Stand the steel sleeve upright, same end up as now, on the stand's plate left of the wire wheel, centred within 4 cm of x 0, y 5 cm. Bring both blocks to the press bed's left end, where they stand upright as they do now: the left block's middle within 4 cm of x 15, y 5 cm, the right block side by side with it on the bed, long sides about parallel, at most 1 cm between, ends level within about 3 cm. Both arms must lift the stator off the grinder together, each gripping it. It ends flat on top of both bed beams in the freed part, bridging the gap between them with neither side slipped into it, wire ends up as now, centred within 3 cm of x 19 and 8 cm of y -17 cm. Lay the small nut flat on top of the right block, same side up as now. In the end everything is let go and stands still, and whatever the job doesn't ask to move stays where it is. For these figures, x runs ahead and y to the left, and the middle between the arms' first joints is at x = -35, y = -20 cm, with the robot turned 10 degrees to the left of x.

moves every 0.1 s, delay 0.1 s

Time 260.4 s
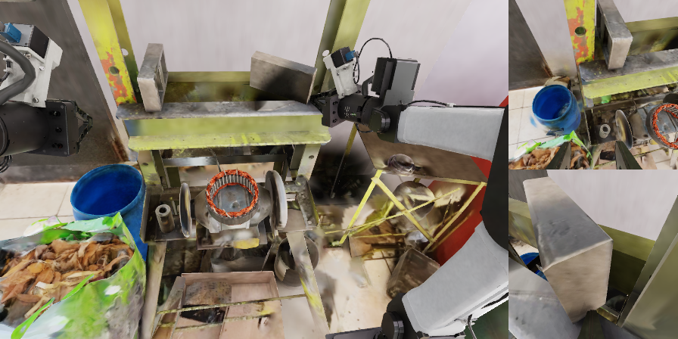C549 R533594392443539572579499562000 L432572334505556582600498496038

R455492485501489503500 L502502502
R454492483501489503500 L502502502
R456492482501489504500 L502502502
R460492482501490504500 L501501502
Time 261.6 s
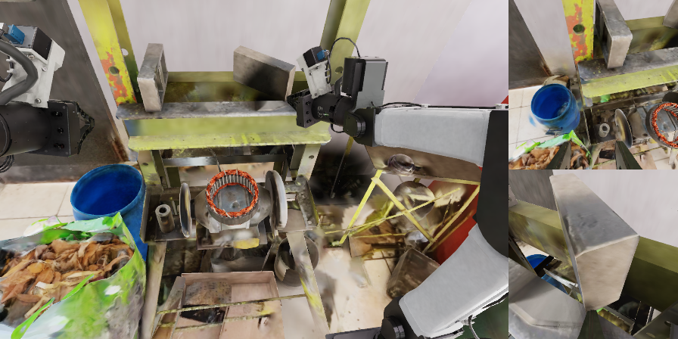C549 R520594390444540572579499561000 L432573335505557582600497495038

R478492483502490503500
R480492484502490503500
R480492484501490503500
R480492484501490503500
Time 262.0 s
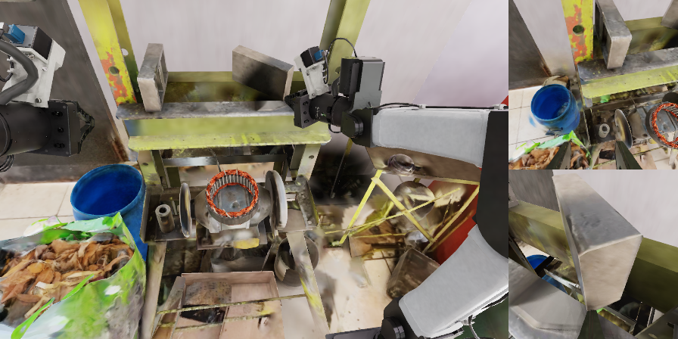C549 R519594390444540573579499561000 L433572335506557582600497495038

R480492484501490503500
R480492484501490503500
R480492484501490503500
R480492484501490503500
R480492484501490503500
R491490486501494502500
R501487488501498501500
R503473488500499500525
R506459489500499500525
R504442494502499500540
R502426499507498500530
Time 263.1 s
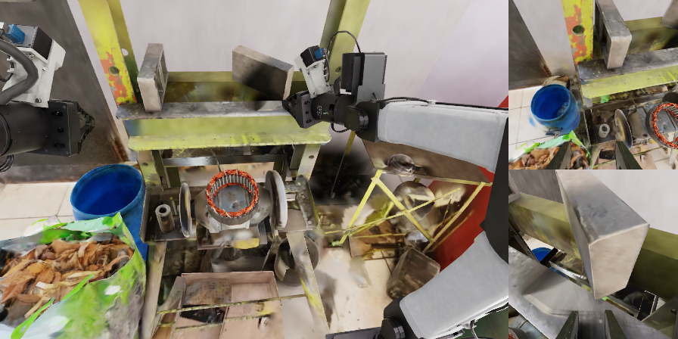C549 R519594386445548568579503561030 L433572335506557582600497495038

R501428501511498501538
R498430506513498502525
R495438508511498501511
R496449507510498501500
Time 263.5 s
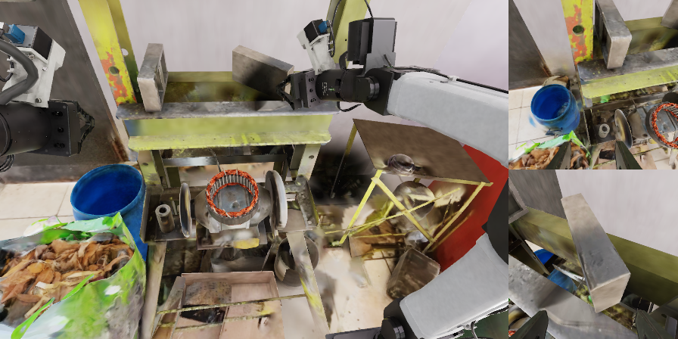C549 R519582388445549568579503561075 L433572335506557582600497495038

R497463504509498501500
R499478500506499500500
R500481500506499500500
R500478500507499501500
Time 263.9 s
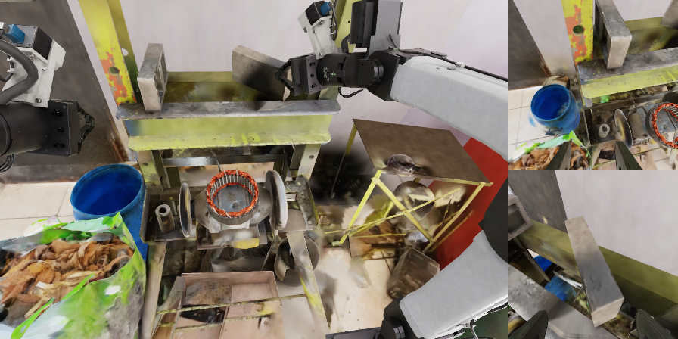C549 R518576389445547569579502562075 L433572335506557582600497495038

R501477500507499501500
R501477499507499501500
R501477499507499501500
R501477499507499501500
R501477499507499501500
R501477499507499501500
R501477499507499501500
R501479499506499500500
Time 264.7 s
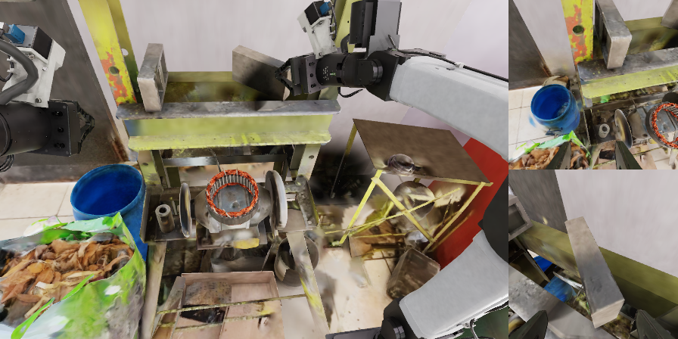C549 R518576390444547569579502562075 L433572335506557582600497495038

R501482498505499500500
R501484497504499500500
R502486497504499500500
R501487497503499500500
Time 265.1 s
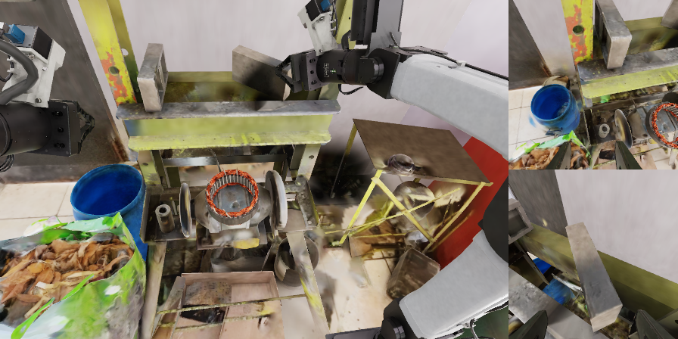C549 R518574390444545570578501562075 L433572335506557582600497495038

R501487497503499501500
R501487497503499501500
R501488496503499501500
R500488496503499501500
R500488496503499501500
R501488496503499501500
R501488496503499501500
R501488496503499501500
R496495503503499501500
R492502510503499501500
R488511516
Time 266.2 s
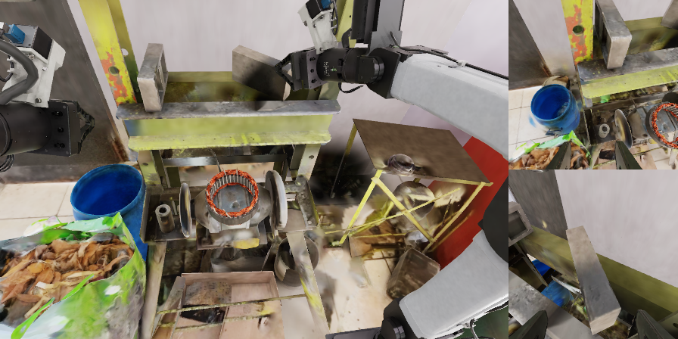C549 R517572391444543571578499562075 L433572335506557582600497495038

R485523521
R485528521497500499500
R487525521
R488518520
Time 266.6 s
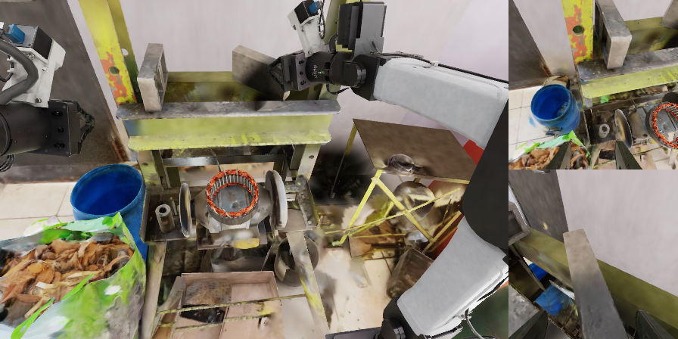C549 R513578396442542570577499564075 L433572335506557582600497495038

R488516520
R487512510499500500500
R486509500498498501500
R486505494498497501492
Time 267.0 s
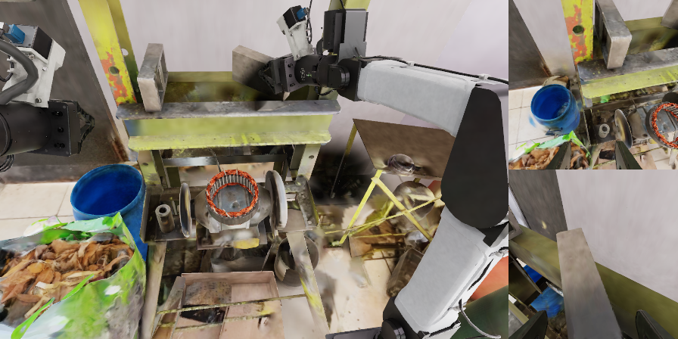C549 R509581400442542570577498564075 L433572335506557582600497495038

R488504493498497502492
R489504492498497502500
R490505493497497502500
R488505491497497502495
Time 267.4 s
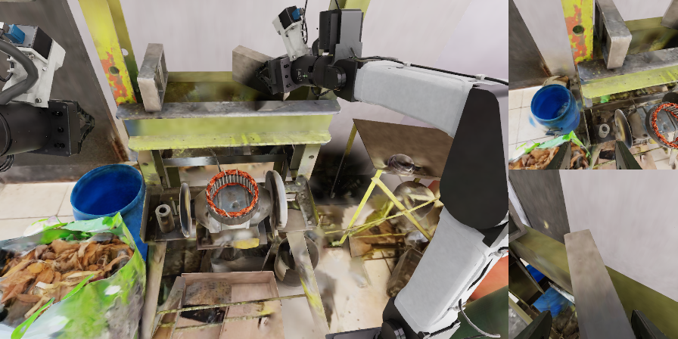C549 R507581400441542569576498565068 L433572335506557582600497495038

R486505489497496502495
R483505486497495502500
R481504484497493503500
R480504484497493503500
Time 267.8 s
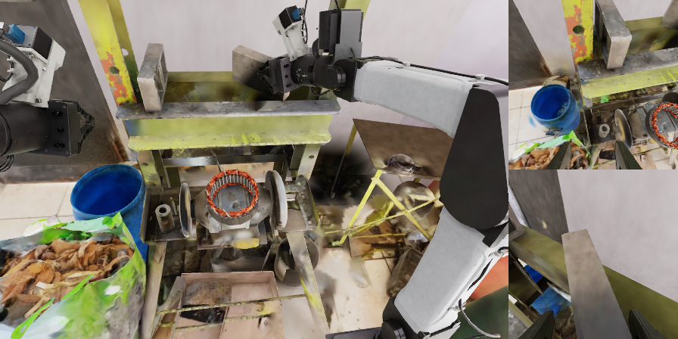C549 R507581400442542570576497564064 L433572335506557582600497495038

R480504483497493503460
R480505484497493503460
R477504481496491504478
R490505488497496502489
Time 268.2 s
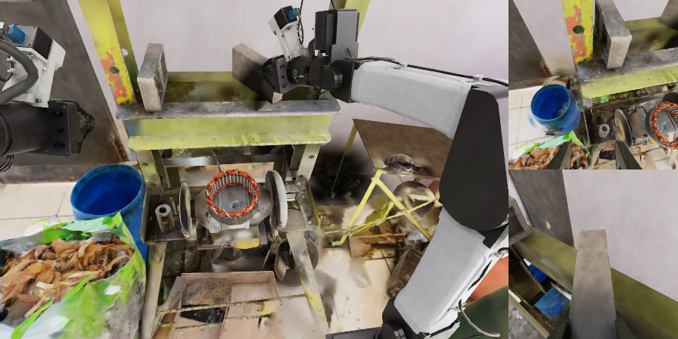C549 R505581399441542569575497566033 L433572335506557582600497495038

R490505489497496502489
R490505489497496502489
R490505489497496502490
R490505489497496502490
R490505489497496502490
R491505489497496502490
R491505489497496502490
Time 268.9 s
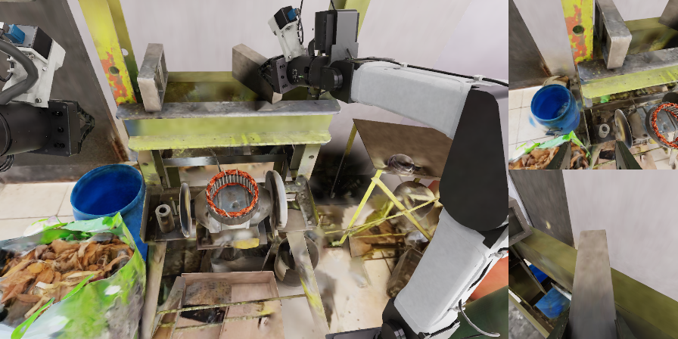C549 R505581399441542569575497566033 L433572335506557582600497495038

R491505489497496502490
R491505489496496502490
R491505489496496502490
R474493479498492505490
R456480470500489509490
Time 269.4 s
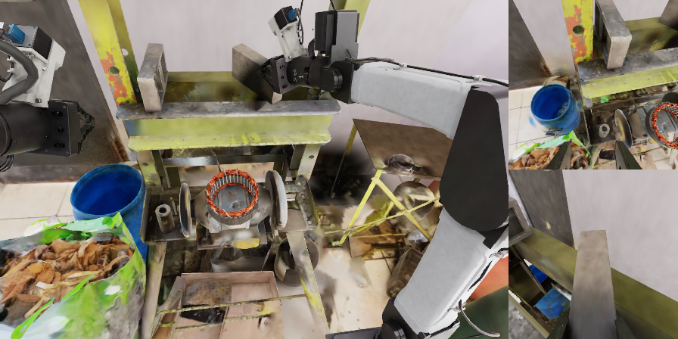C549 R505581399441541569575498566033 L433572335506557582600497495038

R446476465500490510490
R438471461501489511490
R445472464501487510490
R448472466501490510490
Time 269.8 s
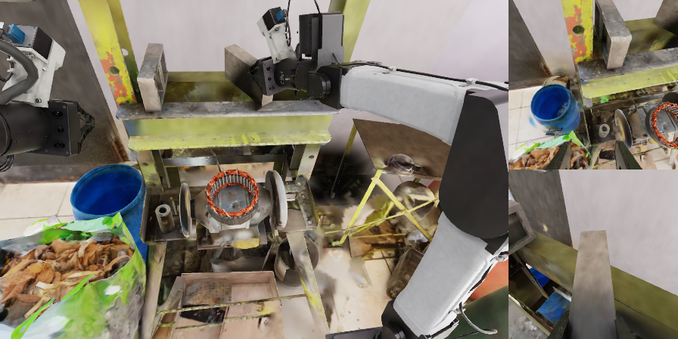C549 R499581396444541572578498563033 L433572335506557582600497495038

R452471470501495510490
R455471474501500510490
R455471477501503511490
R453471479501504511490
